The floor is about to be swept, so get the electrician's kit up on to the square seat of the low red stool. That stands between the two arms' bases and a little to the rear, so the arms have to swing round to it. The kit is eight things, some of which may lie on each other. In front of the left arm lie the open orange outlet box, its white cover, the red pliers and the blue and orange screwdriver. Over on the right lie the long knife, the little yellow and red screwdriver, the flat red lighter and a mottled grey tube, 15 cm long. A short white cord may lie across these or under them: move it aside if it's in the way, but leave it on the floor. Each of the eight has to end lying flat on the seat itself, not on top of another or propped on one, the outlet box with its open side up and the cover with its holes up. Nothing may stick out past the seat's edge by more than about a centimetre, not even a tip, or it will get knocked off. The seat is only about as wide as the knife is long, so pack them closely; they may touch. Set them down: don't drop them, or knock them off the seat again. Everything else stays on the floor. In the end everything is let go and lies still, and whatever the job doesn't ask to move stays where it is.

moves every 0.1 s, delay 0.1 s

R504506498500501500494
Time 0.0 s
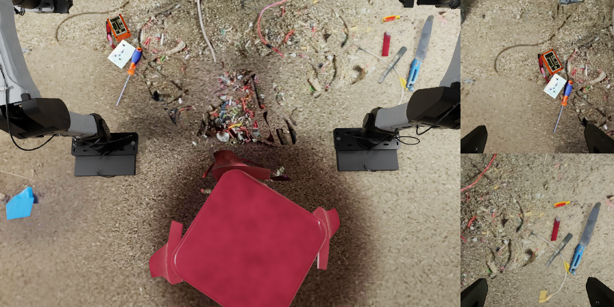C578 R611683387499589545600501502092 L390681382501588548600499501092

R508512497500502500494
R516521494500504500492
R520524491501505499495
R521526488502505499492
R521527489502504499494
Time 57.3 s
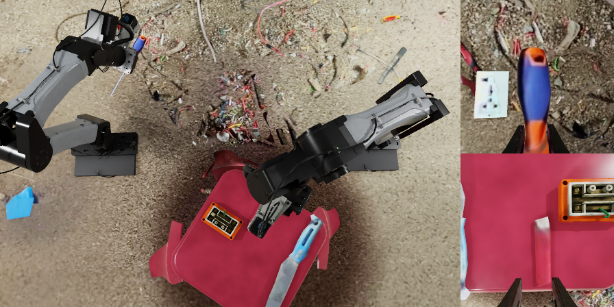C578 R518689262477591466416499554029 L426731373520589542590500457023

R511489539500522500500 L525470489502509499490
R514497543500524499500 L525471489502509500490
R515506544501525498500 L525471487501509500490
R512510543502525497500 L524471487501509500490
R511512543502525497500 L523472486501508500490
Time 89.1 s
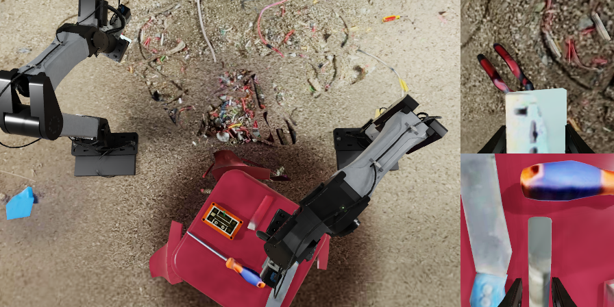C578 R525700240480592467414499551029 L410740387500590544586522455052

R502470509499505502500
R502466513498508501500
R503470522498514501500 L501498499
R503473528498519502500 L502497497500501500490
R504483538498524501500 L505494494500502499490
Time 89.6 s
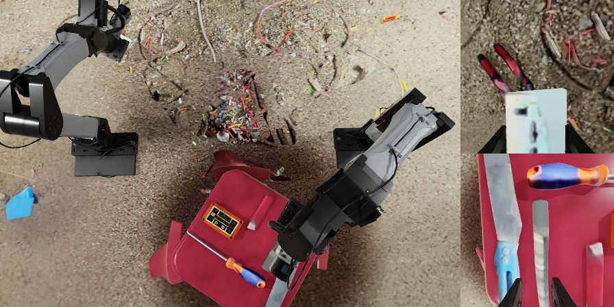C578 R528689245478592468417499555029 L409740387500590544586522455052

R504489544498527501500 L508492491500504499490
R502497532499521500500 L507494494500504499490
R499501530500522499500 L511491491500506499490
R500507534500523498500 L515488486499508499490
R498508528500519498500 L514490488499507499490
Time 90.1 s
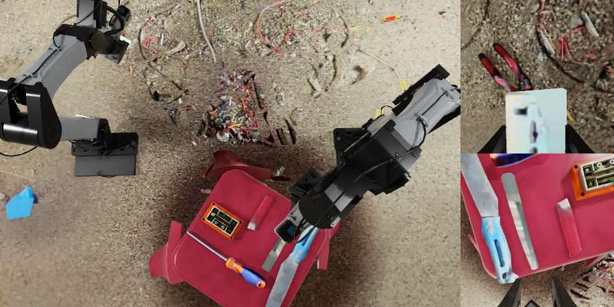C578 R532684259469591474433499574029 L411736384501590544585523452052

R500503531499521500500 L516486489500507498490
R502502534499523501500 L518486485499508498490
R500504528500519500500 L515489488499507498490
R500503531500521500505 L516487488500508497490
R501505536500523499505 L518487484499509498490
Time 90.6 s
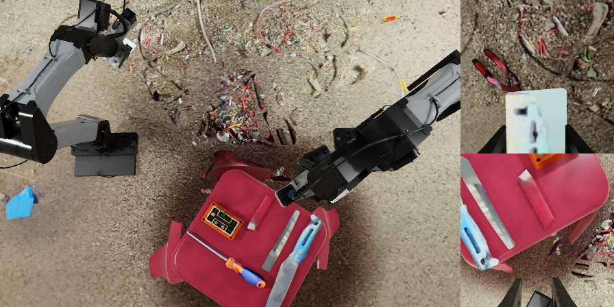C578 R534683272464591481451499587030 L416730379506590544580522444052

R500507529501519499500 L516490487499507498490
R503505532500520499500 L517487488500507498490
R505506537501522499500 L517486484498508498490
R503507531501519498500 L514490487498507498490
R504505532501520499506 L516487488499507497490
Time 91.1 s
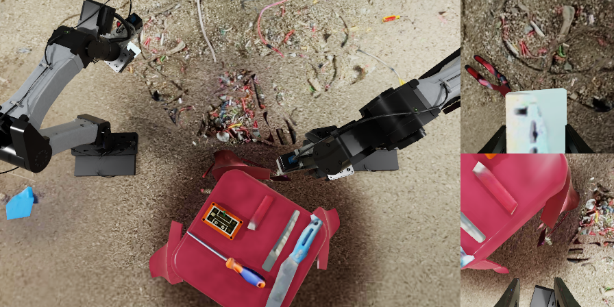C578 R536683283461591488470499595033 L421725373510590542574521436052

R505508536501522498506 L518487483498508498490
R503508530501518498500 L515491486498506498490
R503506532501519499500 L516488487499506497490
R505508537501521499500 L517488483497507498490
R504509530501518498500 L515490486498505498490
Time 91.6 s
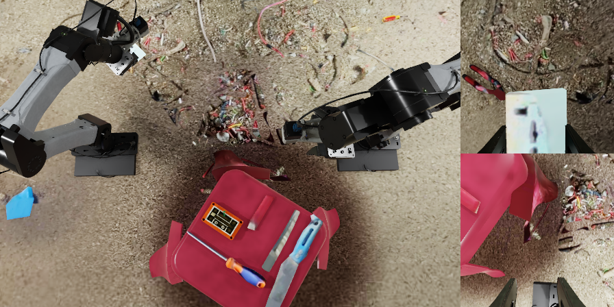C578 R539683297458591497493500600039 L427718367516590540566520428052

R505508532501519498506 L516488486499505497490
R506509537501521498506 L517488482497505497490
R504509530501518498500 L513491486497504498490
R505508531501518498500 L515489487498504498490
R506510536501521498500 L516489483497505498490
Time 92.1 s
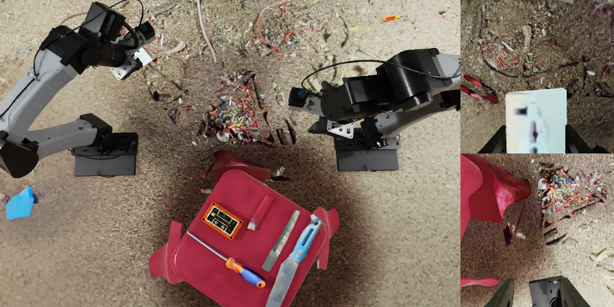C578 R542684309458591507516500599044 L432712361521590538559519421052

R505510530501517497500 L513492486497504498490
R506510531501518498500 L514491486498503498490
R507511536501520498500 L516489482497505499490
R506511529501517498500 L513491486497503499490
R506510531501517498500 L513491487498503499490
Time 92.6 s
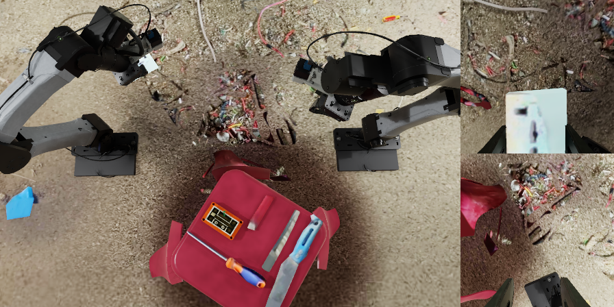C578 R545686322462591516538500592044 L439707354527590534550517415052

R506511535500520498500 L515492483497504500490
R504510529500516499500 L512495487497503500490
R505511529500516499500 L513494488497503501490
R508512534500519499500 L514493484496504502490
R506511527500515499500 L513495487497503501490
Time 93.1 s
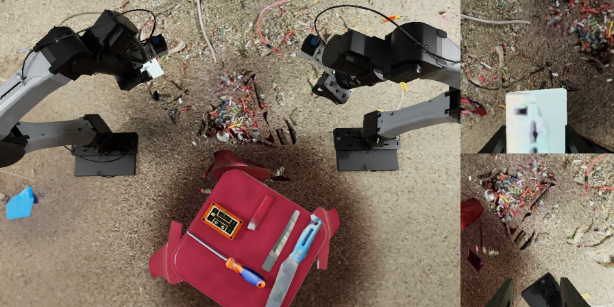C578 R549688335467591524558499581044 L444701347532590530542515410052

R508511527500516499500 L513494487498502501490
R511513531500518499500 L514494483497503502490
R509511525500515499500 L512496488497502501490
R512512526500516499500 L512496487497502501490
R516514531500519499500 L514495483497504502490
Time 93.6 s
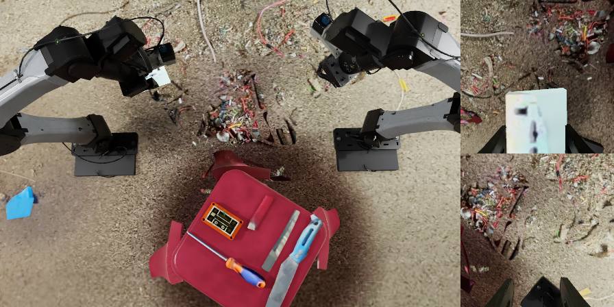C578 R554691345473591530573499568044 L449697341535590526534513407052

R513512525500515499500 L512497486498503502490
R515513524500516499500 L513496486498503502490
R519515528500518499500 L514495483498503503490
R516513523500515499500 L513497487498502502490
R517514524499516499500 L513498486498502502490
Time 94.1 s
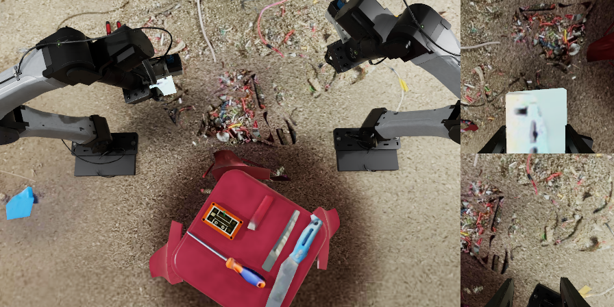C578 R562694356481591537588499548044 L455692333538590520524511404052

R520515527500518499500 L514497483498504502490
R517514522499515499500 L513499487498503502490
R518515522499515498500 L514499485498503503490
R522516527500518499500 L515498481498504503490
R518515521499515499500 L514499485499503503490
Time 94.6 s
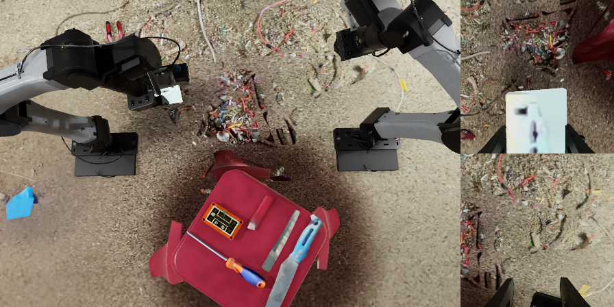C578 R568697363487591540595500531044 L459689327540590516516510402052

R520517522498516498500 L514500485499502503490
R522518527499519499500 L516499482499504503490
R518517522498515498500 L513501485499503503490
R520520522497517498500 L514502484499503503490
R523521526498520498500 L516501481498504503490
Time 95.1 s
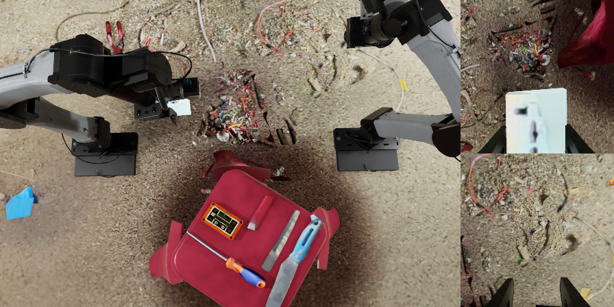C578 R577701373496590542600500509044 L465685319542590510506509401052

R519519522498517498500 L514502485499503503490
R521521522497518498500 L514503483499503503490
R525521526498520499500 L516503478498505503490
R521520521498517499500 L514503483499503503490
R523522521497518498500 L515505482499504504490
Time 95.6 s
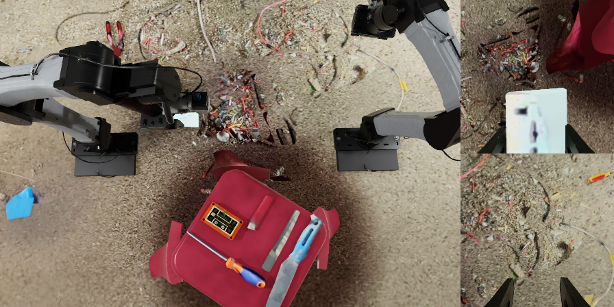C578 R585705381504590543599500489044 L470683312543590506498508400051

R525522524498521499500 L517505478498505504490
R522520520498518499500 L515506482498504503490
R523522520497519499500 L515507480498505504490
R526523524498521499500 L517506476498506503490
R522521520498518499500 L515506479498505503490
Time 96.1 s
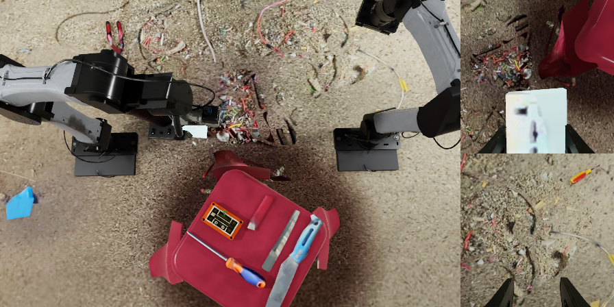C578 R593711390513591540594500467044 L476682305543590502489508401051

R524520521498519499500 L515509477498506504490
R527519525500522499500 L518507475498507503490
R522517522500519499500 L515508478498506503490
R523515524500520499500 L516509477498506504490
R526512529502522499500 L519508474498508503490
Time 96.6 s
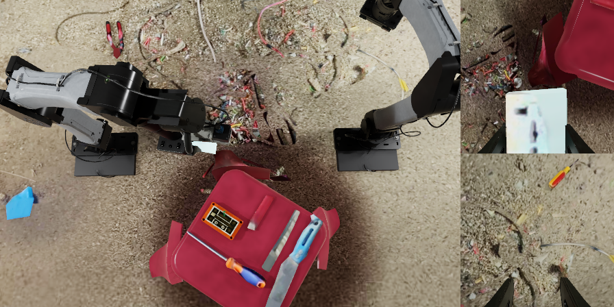C578 R601718396521592533586498449044 L481681297543590498481506402051

R523510526502519499500 L515508478499507503490
R524513525502520499500 L515511476499508504490
R527514529502522499500 L518509473499509503490
R523511526503518498500 L515509478499507504490
R525515525502520498500 L515512476499508505490
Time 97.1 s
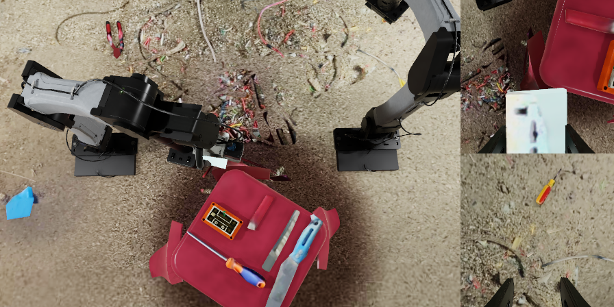C578 R608722404528592528573499432044 L487680290543590492473505404051

R527515528502522498500 L517511474499509504490
R524512525502519498500 L513511477499508504490
R525517523501521499500 L514514476500509505490
R528518526502523499500 L516513473500510505490
R524515521502519498500 L514513477499508504490
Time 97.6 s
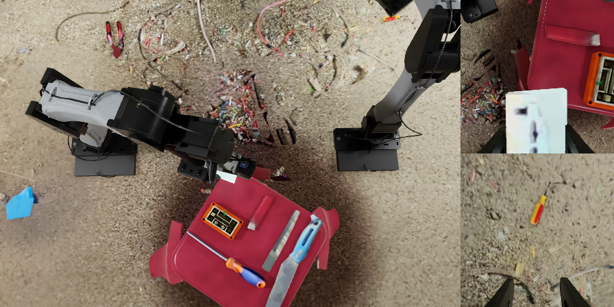C578 R616728414534592521556499417044 L494680281542590487464504407051

R523522515500519498500 L513518478499508505490
R521522515500519498500 L513518480499508504490
R522523516500519498500 L513518479499508504490
R520525510500517498500 L512521480500508504490
R516522507500514498500 L512521482500507504490
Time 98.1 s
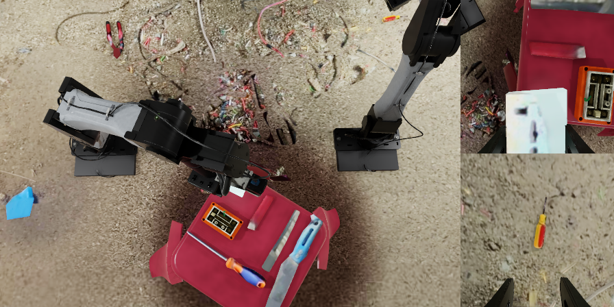C578 R623735420537592515538499407044 L498683275539590483456502410051

R514519505500512498500 L511520484500507503490
R513517507500511498500 L510519486499506503490
R512514506501508498500 L507517488499504503490
R511514506501507497500 L505519489500504504490
R511514505500507497500 L505522489500504505490
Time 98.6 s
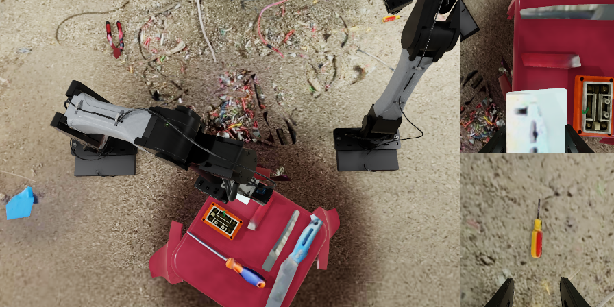C578 R625739421538592511529499404044 L501684272540590480451502413051

R510515503499507498500 L504523490501503506490
R510516503499507498500 L504526490501503506490
R511516504500507498500 L505526490501503506490
R510513504500506498500 L503525491501503506490
R509512504500505497500 L502524492501502507490
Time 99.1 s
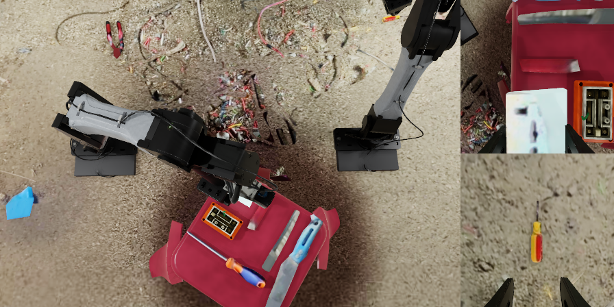C578 R626741421539592509525499403044 L503685271540589479449503414051

R508510504500504497500 L501524493501502507490
R508510504500504497500 L501523493501502507490
R508510503499504498500 L501522493501502506490
R507510503499504498500 L501522493501502506490
R507510503500503498500 L501522494501502506490
R507510503500503498500 L501522494501502506490
R507510503499503498500 L501522494501502506490
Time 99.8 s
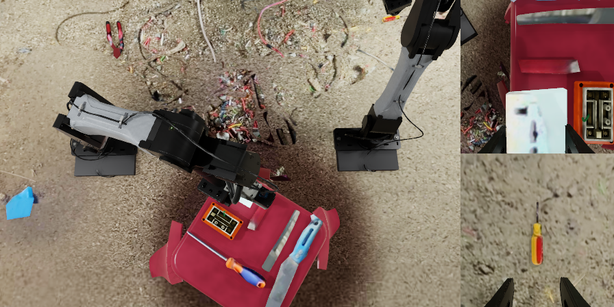C578 R626742421539592509524499403044 L503685271540589479449502414051

R507510501499503498500 L500522494501501506490
R507510502499503498500 L500521494501501506490
R507510502499503498500 L500520494501501506490
R507510502499503498500 L500519494501501506490
R507510502499503498500 L500519494501501506490
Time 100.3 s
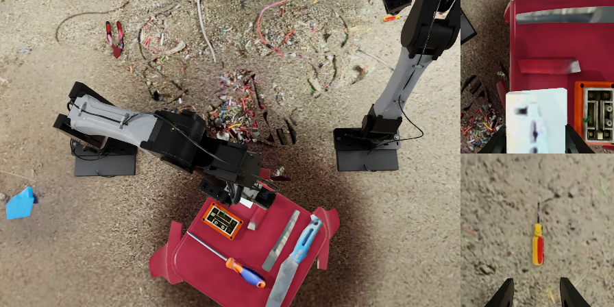C578 R626742422539592509524500403044 L503686271540589479449502414051

R507510502499503498500 L500519494501501506490
R507508502499503498500 L500519494501501506490
R505504502500503498500 L500519494501501506490
R503500502 L500517495500501505490
R502498502 L499513497500501504490
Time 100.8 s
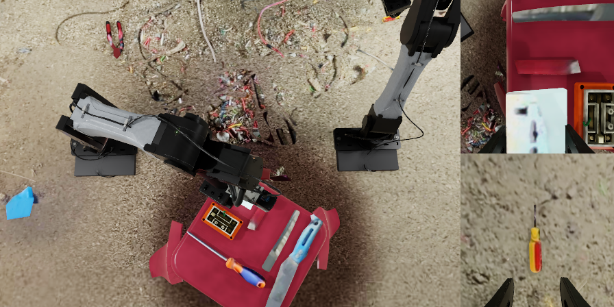C578 R628744421540591507522497402044 L503688270537590479448502415051

R501498502 L500507498
R501498502 L501504499
R501498502 L501504499
R501499502 L501504499
R501499502 L501504499
R501499502 L501504499
R500499502 L501504499
R500499502 L501504499
R502504502 L501507500
R504510502501499500500 L501511502
R506518501 L500513503500499501490
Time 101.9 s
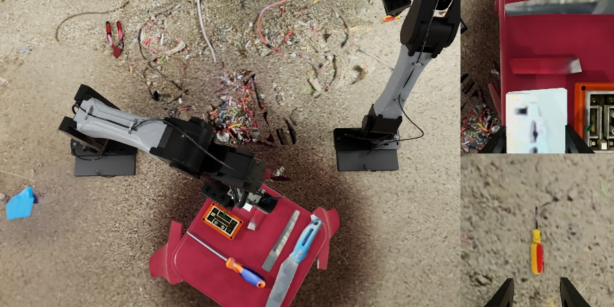C578 R628744422541591508521499402044 L503691269535591479447500415051

R506526496497499501500 L499509504
R504529490494498501500 L498502505
R502528489493497501500 L497496505499499497490
R501523491494497501500 L497491505499499496490
R501521492495497501500 L497490505499499496490
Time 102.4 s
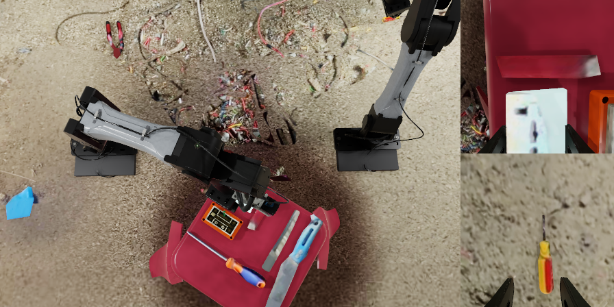C578 R631750425542590511520502402044 L504700269531593480447499415051

R501520491495498501500 L497492506499499496490
R500519490495498501500 L497493506499499497490
R500519490495498501500 L497495506
R500519490495498501500 L497496505
R500518490495498501500 L497497505
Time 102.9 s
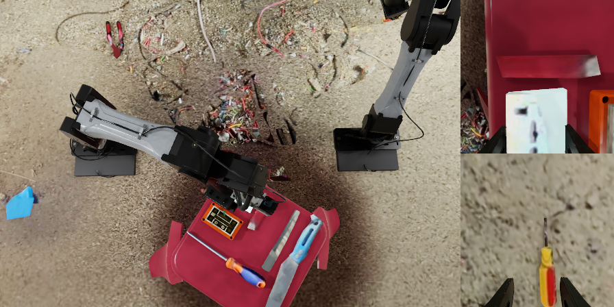C578 R632753425542590511520503402044 L504700269533592479447500415051

R499516490495498501500 L497497504
R499513490495498501500 L497497505
R498511490495498501500 L497497505
R498511490496497501500 L497497505
R498511491496497501500 L497497504
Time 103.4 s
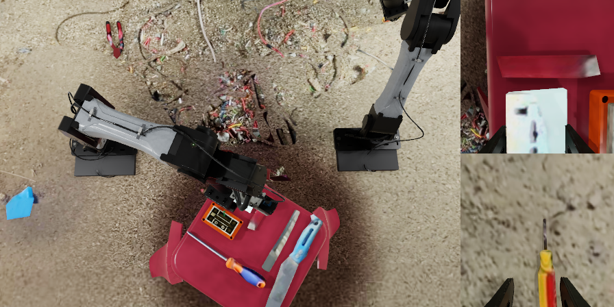C578 R632755425542590510520502402044 L504700269534592479447500415051

R498510490495498501500 L497497505
R498509491496498501500 L497497504
R498509491496498501500 L497497504
R498509491496498501500 L497497503
R498509491496498501500 L496497503
R498509491496498501500 L497497504
R498509491496498501500 L497497504
R498509491496498501500 L497497504
R498507493496498501500 L497497504
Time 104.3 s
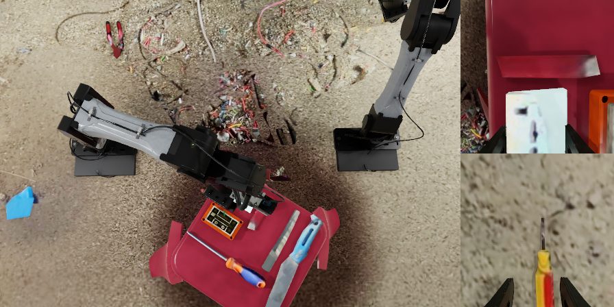C578 R632755425542590510521501402044 L504700269534592479447500415051

R499505496 L497497503
R499503497 L497497503
R499503497 L498497503
R499503497 L498497503
R499503498 L498497503
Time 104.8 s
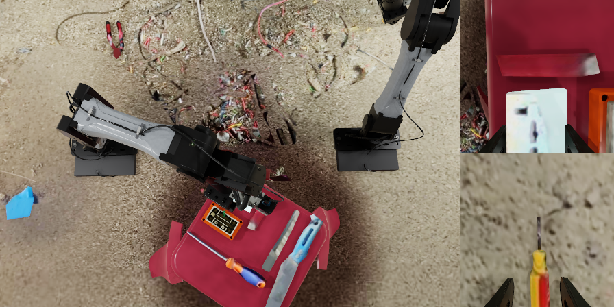C578 R632756423542590509522499402044 L504700269534592479447500415051

R498503497 L498497503
R498503498 L498497503
R498503498 L498497503
R498503498 L499497502
R498503498 L499497502
R498503498 L500497502
R498502498 L500497502
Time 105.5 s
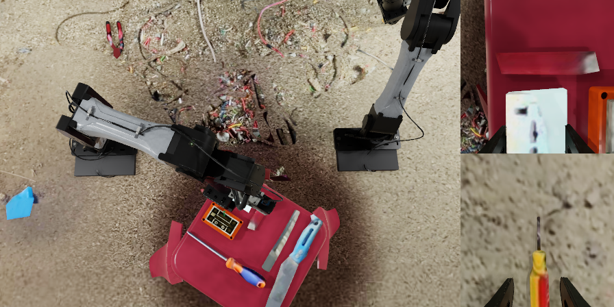C578 R632757423542590509522499402044 L503700269534592479447500415051

R498502498 L500497502
R499501498 L500497502
R499501498 L500497502
R499501498500500501460 L500497502500500499514
R499501498500500501460 L500497502500500499510
R499501498499500501480 L500497502500500499508
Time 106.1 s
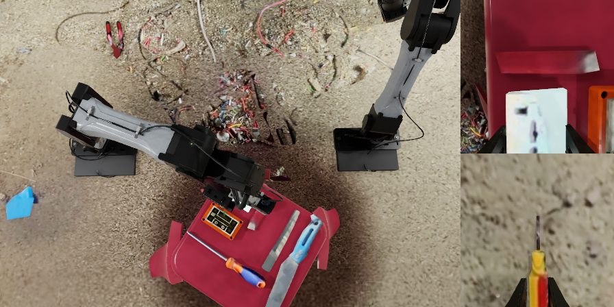C578 R632757423541591508522499402020 L503700269534592479447500415052

R499500499500500501484 L501496501
R499500499500500501484 L501496501
R499500499500500501484 L501496501
L502496501
R499496499 L501492502
R499491499 L499488503
R498482499500498501490 L499482504
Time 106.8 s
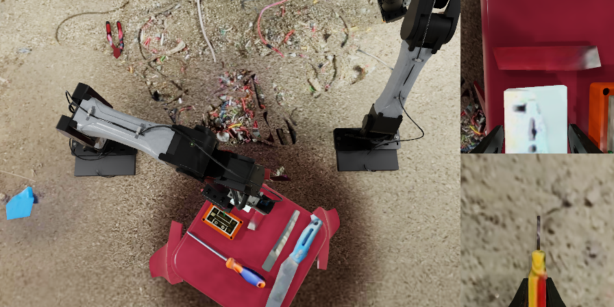C578 R632757423541591508522499402017 L502701269532592479447500415061

R498474499500497501490 L499475504499499496500
R495460499502492500490 L499465505498498495500
R493447501505489500490 L498459507498497494500
R486439498508483500490 L496459511498494493500
R480442491507479499490 L494462514498491493500
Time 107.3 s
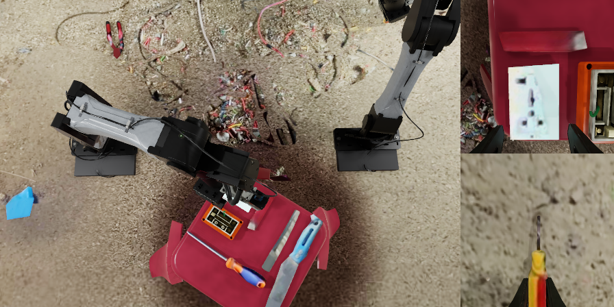C578 R631753420540592505527493404017 L498695272529594481447499415061

R473453483504476499490 L490469521498487494500
R467461481503474500490 L489473526498484494500
R465465479502474500490 L486481531498482494500
R466464480503474500490 L484491533499481497500
R466464479504474500490 L486497532500481497500
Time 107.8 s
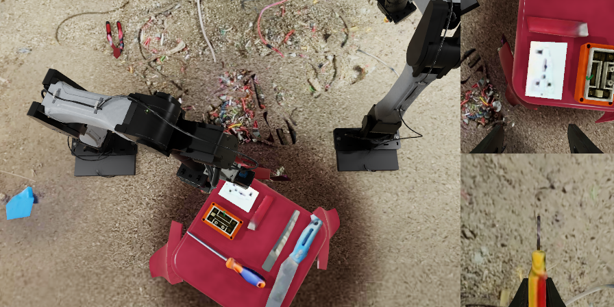C578 R622737411536592519554496416017 L490685280536592483459499409061

R466465477503474500490 L488498532500482497500
R466466476503474500490 L487498532500482497500
R466468476503473500490 L487497533500482497500
R476476484503481500490 L494497522500487497500
R476477484502481500490 L494498522500487497507
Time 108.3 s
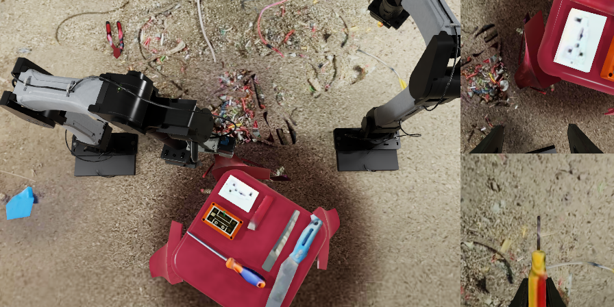C578 R611726401528591530577497437017 L482684292539591490478499403061

R473477480502479500490 L492500525500486497507
R476480483502483501490 L495500521501488497500
R475476483504482501490 L494497523501487496500
R473476479503480501490 L492499526501486497500
R477480483503484501490 L495500522501487498500
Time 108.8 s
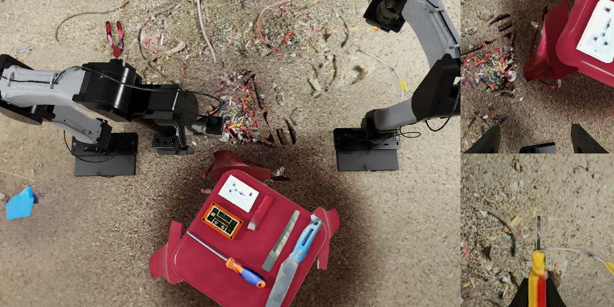C578 R603721395521592534589496455017 L476685300541591495490499401067

R475477483503483502490 L493500523501487497506
R472478478502480501490 L490502526501486498506
R476480484503484502490 L494501521501488498500
R475475484505483502490 L493500522501488497500
R473475479504481502490 L491503526501486498500
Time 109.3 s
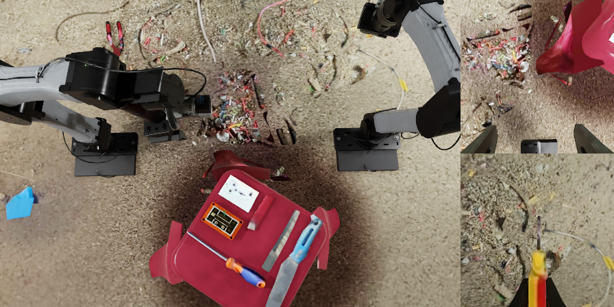C578 R595715387513592537597496475017 L470686308542591501504499400073

R477477484504484502490 L494502522501488498500
R475473485506483503490 L494502522501488497507
R472471481505480503490 L491504525501487497507
R476472486506484503490 L494503521501489498500
R474469486507483504490 L493502522501488498500
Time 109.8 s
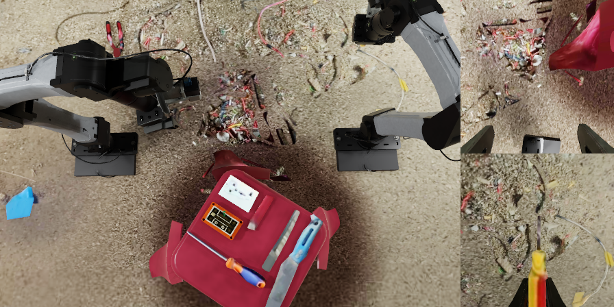C578 R586711378505593537600495497017 L464688317543590507517499402079

R471469481506481504490 L491505526501487498500
R476473485505485504490 L494504521501489498500
R475471483506484505490 L493503522502489498500
R472471479505482504490 L491505525502488498500
R477474483505485505490 L494505521502490498500
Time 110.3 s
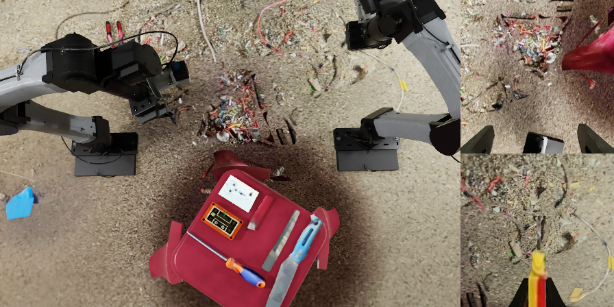C578 R578706371497593537598495519017 L459690325542590513531499405079

R476472482506484506490 L493505522502490498500
R473472477504482505490 L491506525502489498500
R477475481504485505490 L493505520502492499500
R477474481504485506490 L493505520502492499500
R474474476504482505490 L491507524502491499500
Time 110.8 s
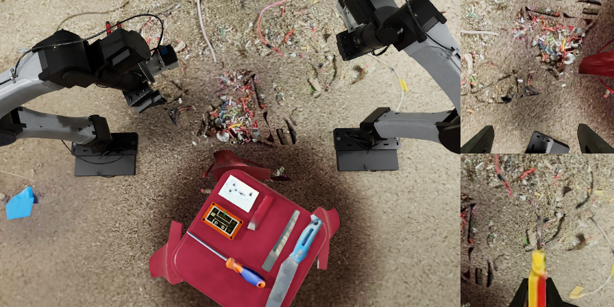C578 R569701364489593536592496539017 L453693333541589520545499411079

R478476481504485505490 L494506520501492499500
R478477479503485505490 L493506520501493499500
R476477474502483504490 L491508523501491498500
R480480479502486505490 L493507518501493499500
R480480477502486505490 L492507518501493499500
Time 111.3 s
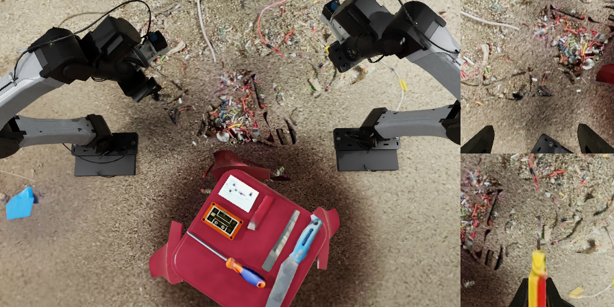C578 R561696356481592533582496557017 L448696341538589526556500417079

R479479471502483505490 L491508522501492498500
R483480477502486505490 L493507519501494499500
R484481476502486505490 L492508519501494499500
R483481470501484504490 L491509522501492498500
R486482475501487505490 L493507518501494499500
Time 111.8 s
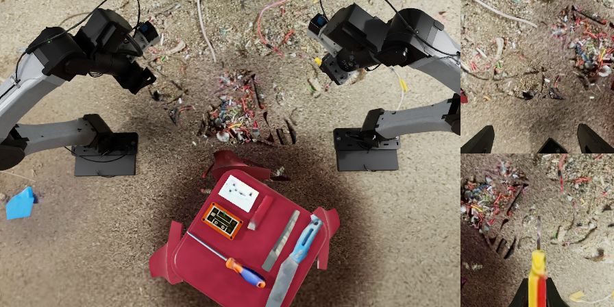C578 R553692345473592528566497575017 L442700349535588532567500426079

R487482474501487505490 L492508518501494499500
R487481468501484505490 L490509522502492499500
R489482474501488505490 L492508518501493499500
R490483473500488505490 L491509519501493499500
R489483468500485505490 L489510523501491499500
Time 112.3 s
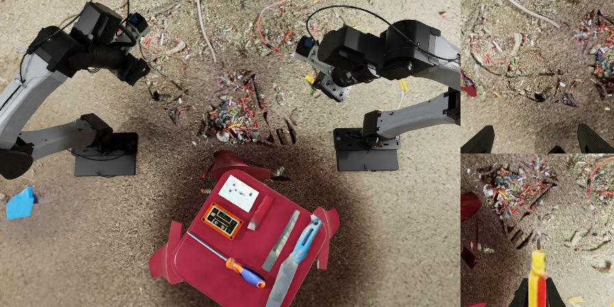C578 R547690335468592522549497587017 L437704355531588536575500434079

R491484474500489505490 L491508518501494499500
R491485472500488505490 L490509519501493500500
R490485467499485504490 L489511523501492499500
R492485474499489504490 L491509518501493500500
R492486472499488504490 L490512519500493500500
